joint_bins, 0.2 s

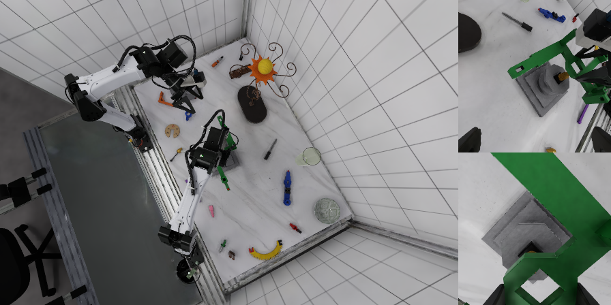R joints 45 113 112 -72 2 4, 315 -5 167, 20 15 -97, 65 -76 1, 60. L joints 6 84 78 -62 49 25, 325 211 240, 32 -72 -61, -59 -66 47, 99. Camera 297 -149 976, 8 16 -98, 89 -45 0

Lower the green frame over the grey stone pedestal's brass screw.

128 126 122 131 128 128 50 128 128 128 128 128 128 255
